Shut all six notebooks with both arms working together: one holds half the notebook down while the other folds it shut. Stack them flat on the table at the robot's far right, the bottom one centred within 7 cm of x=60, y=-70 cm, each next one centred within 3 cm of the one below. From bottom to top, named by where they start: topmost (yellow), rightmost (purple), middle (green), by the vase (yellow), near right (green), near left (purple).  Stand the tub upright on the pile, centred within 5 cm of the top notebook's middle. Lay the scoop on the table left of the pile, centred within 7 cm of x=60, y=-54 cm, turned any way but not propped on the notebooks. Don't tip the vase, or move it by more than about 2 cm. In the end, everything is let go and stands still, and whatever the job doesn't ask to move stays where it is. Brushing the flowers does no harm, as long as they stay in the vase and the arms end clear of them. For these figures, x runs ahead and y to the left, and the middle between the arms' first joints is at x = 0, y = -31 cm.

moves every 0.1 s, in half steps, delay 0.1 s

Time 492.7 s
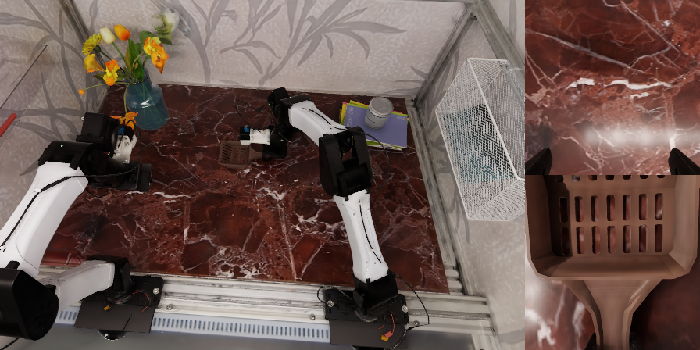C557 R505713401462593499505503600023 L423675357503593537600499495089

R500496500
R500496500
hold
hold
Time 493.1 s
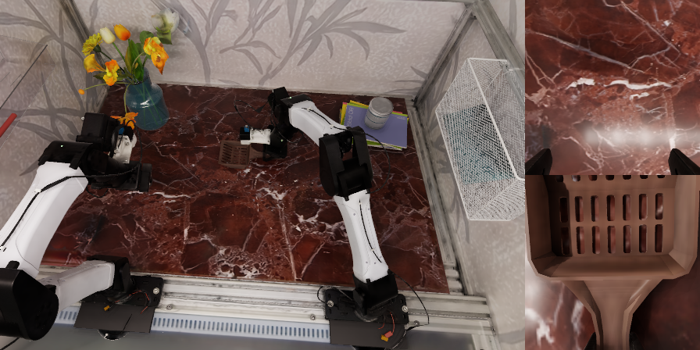C557 R505712401463593500505502600023 L423675357503593537600499495089

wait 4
R500452500
R500408500498502500490
R515408513498518498490
R529430522498532496490
R547480517492546492490
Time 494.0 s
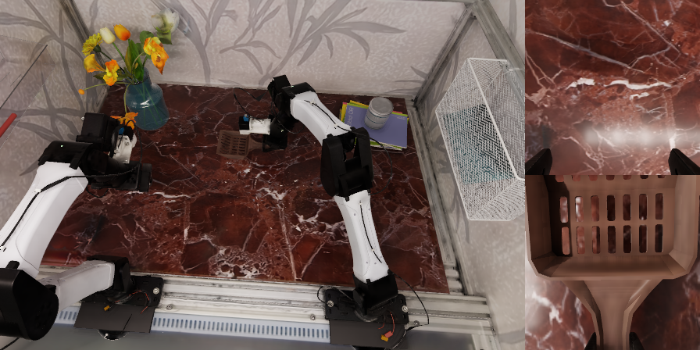C557 R505701404462592504508499600023 L423675357503593537600499495089

R555508523487552489490
R554516527489556491490
R550514531492556492490
R550512531496556492490
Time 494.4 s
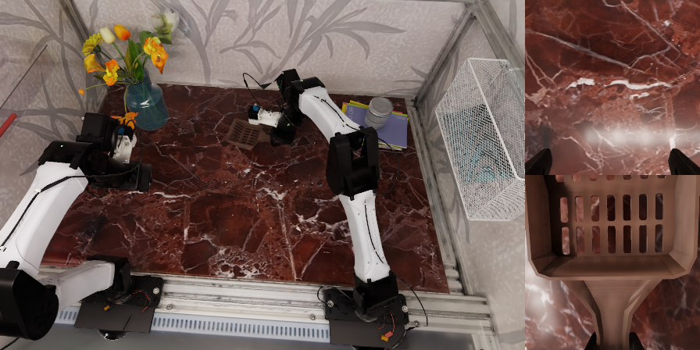C557 R513700407467594508531503595023 L423675357503593537600499495089

R548508535498556494490
R550508535500558494490
R550504539502558496490
R550502539502558496490
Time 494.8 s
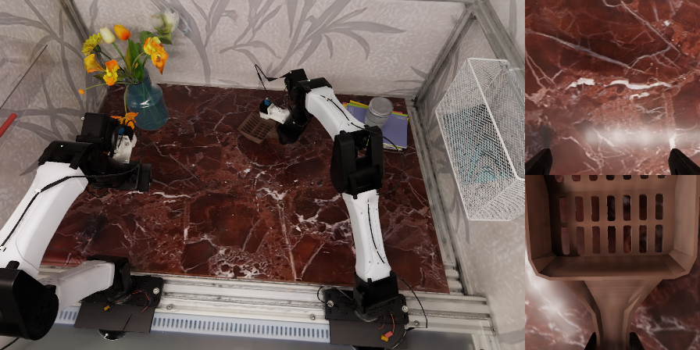C557 R520701411473596513555504584023 L423675357503593537600499495089

R550500539504558498490
R552498537504558498490
R552498537506558498490
R552496537506558500490
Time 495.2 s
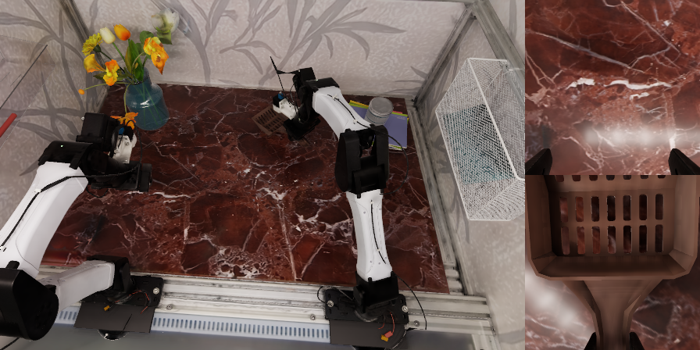C557 R528702415480596519575503566023 L423675357503593537600499495089

R552496537508558500490
R554496535508558500490
R554496535510558499490
R556494535510558499490
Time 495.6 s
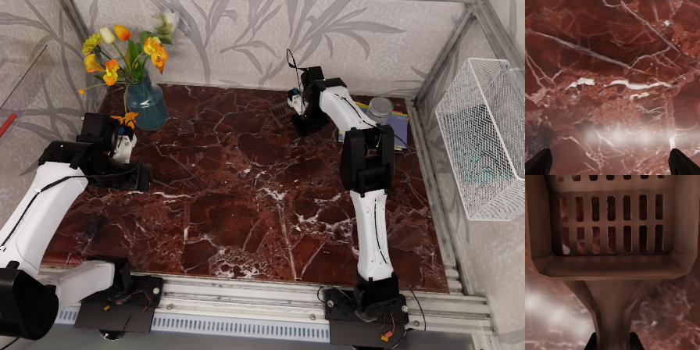C557 R535702419487596525590501544023 L423675357503593537600499495089

R556492535512560501490
R556492535514560501490
R558494535514560501490
R546510531512548501490
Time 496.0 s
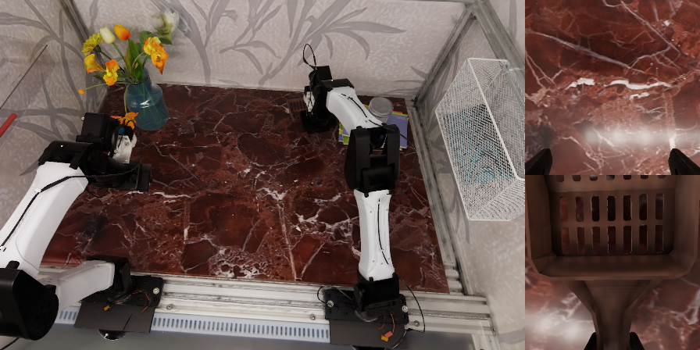C557 R543702422493595530598501518023 L423675357503593537600499495089

R534524528512536499490
R523536521510526499490
R517534519508518500490
R513524523510514499490
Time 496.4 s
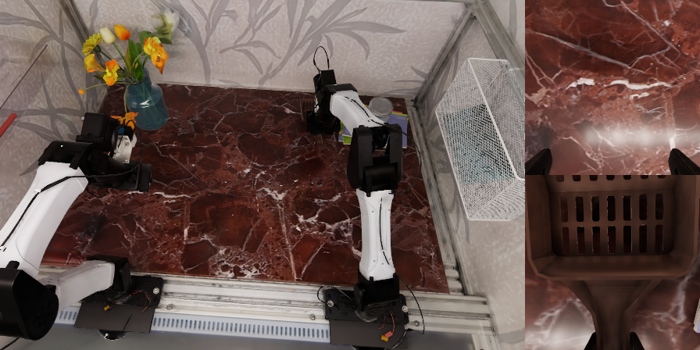C557 R548706424498595532600501502023 L423675357503593537600499495089

R512516525510512497490
R511522521508510498490
R511526517506508498490
R509530514504506498490
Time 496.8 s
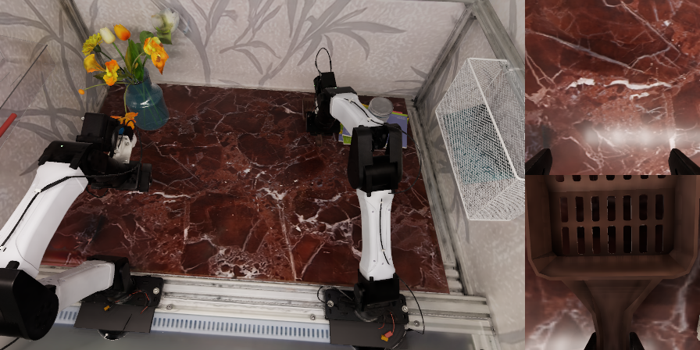C557 R549707425499594535600502498023 L423675357503593537600499495089

R509530512504506496490
R509528512504506496490
R509526512502504496490
R507522512
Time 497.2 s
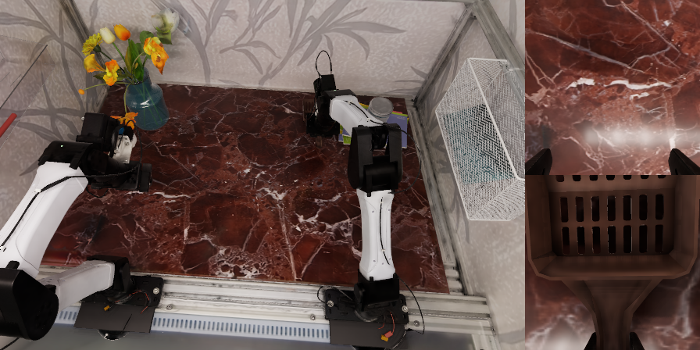C557 R549709425499594535600502497023 L423675357503593537600499495089

R507522512
R507522512
R507522512
R507522512
R507522510
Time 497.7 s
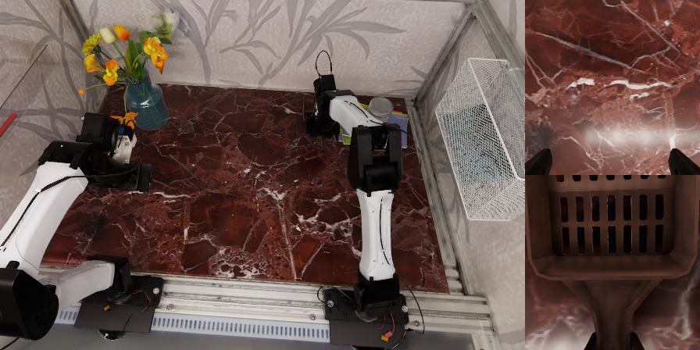C557 R549709426499593536600502497023 L423675357503593537600499495089

R504522506
R504520504
R502508504
hold
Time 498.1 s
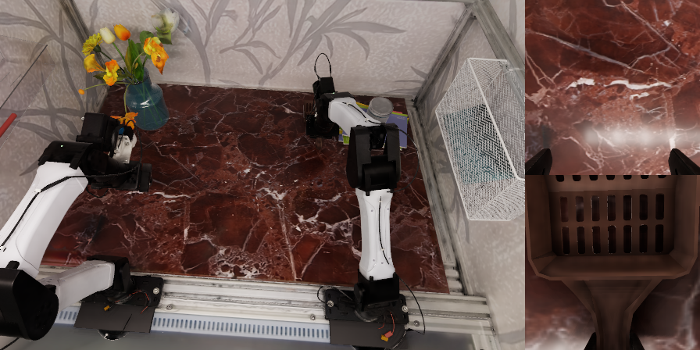C557 R550712427501593536600501496023 L423675357503593537600499495089

hold
hold
R500500498500500500514
R500498498500500500512
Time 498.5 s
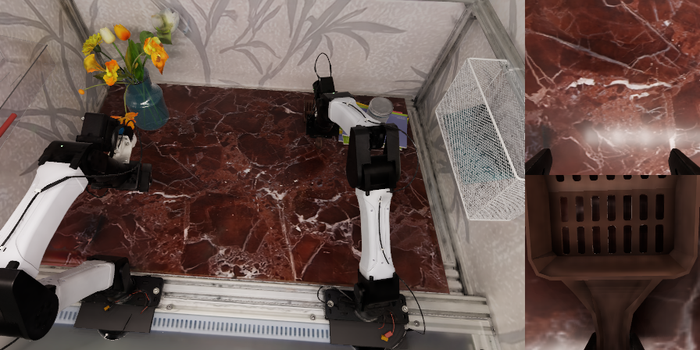C557 R550712427501593537600500496024 L423675357503593537600499495089

R500496498500500500522
R500494498500500500512
R500480498500500500517
R500466498500500500511
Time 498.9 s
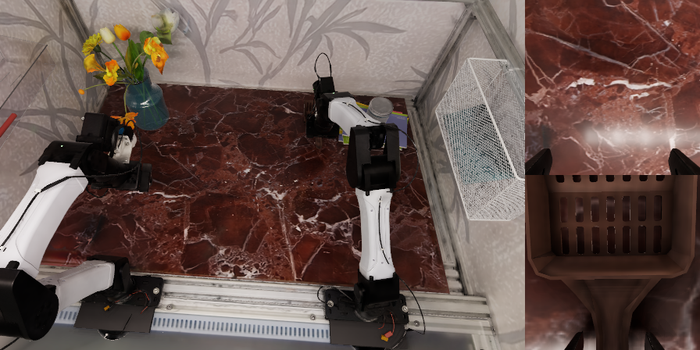C557 R550712427501593537600500496048 L423675357503593537600499495089

R500446498500500500514
R500432496500500500508
R500420492498500500510
R499412488498500500506
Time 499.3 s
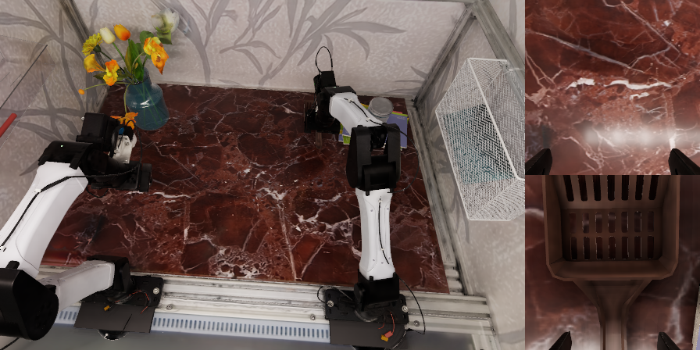C557 R550706428501593537600500495065 L423675357503593537600499495089

R491406446
R480408403
R472400369
R460382368
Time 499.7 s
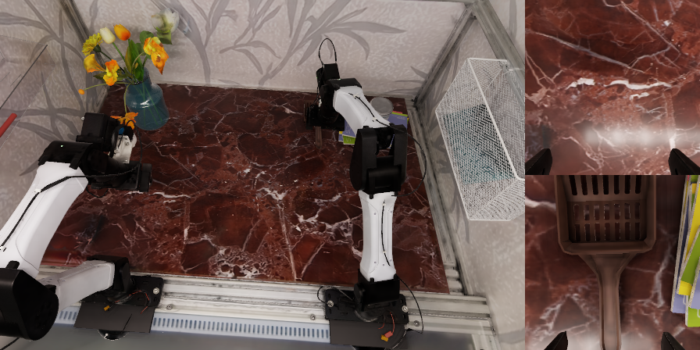C557 R550697421502594534600500494070 L423675357503593537600499495089

R455382374506498502500
R458396370
R476436405
R490466440
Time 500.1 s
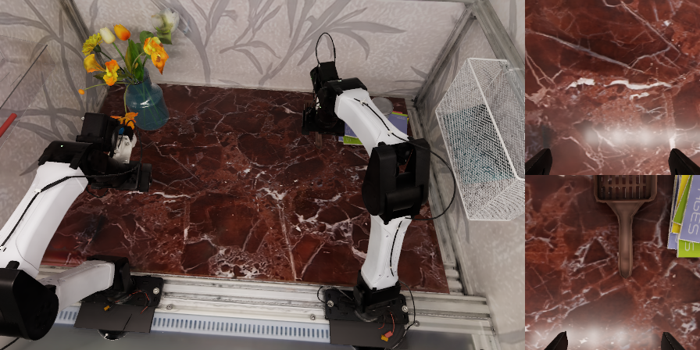C557 R543680403501593537600501496070 L423675357503593537600499495089

R500490470
R503500478
R503500480
R503500480
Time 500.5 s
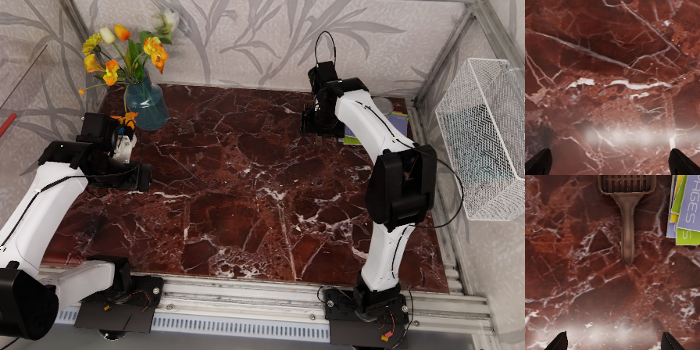C557 R542677400501593537600501495070 L423675357503593537600499495089

R501496484
R499490490
R498484496
R498486498
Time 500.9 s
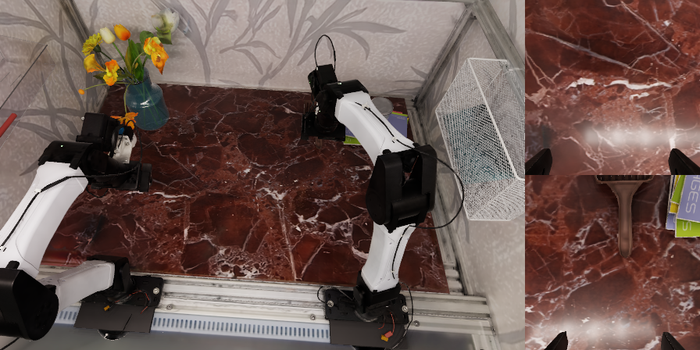C557 R543678398502594535600500494070 L423675357503593537600499495089

R498494498
hold
R496506500
R498504500
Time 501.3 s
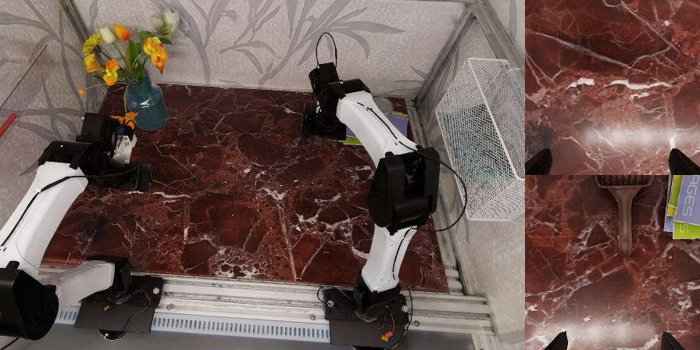C557 R543677398502593537600500495070 L423675357503593537600499495089

R500504500
R500504502
hold
hold
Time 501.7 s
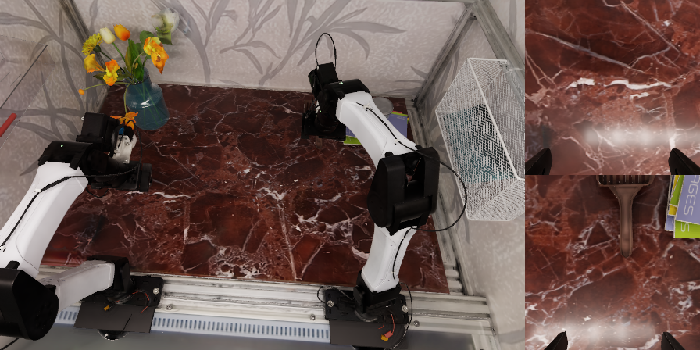C557 R543677398502593536600500495070 L423675357503593537600499495089

hold
hold
hold
hold
